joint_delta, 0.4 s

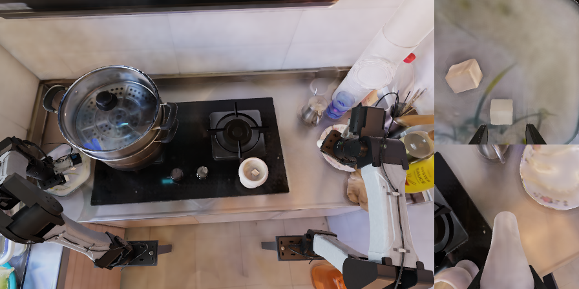R joints -9 75 77 -69 0 25, 286 -354 233, 39 -6 -92, -52 -83 -17, 34. L joints 45 114 80 -55 0 103, 264 571 45, 2 2 -100, -85 -53 -2, 35. Camera 28 5 924, 37 -2 -93, -3 -100 0

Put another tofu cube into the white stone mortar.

R500500500500500500489 L501549521502499496499
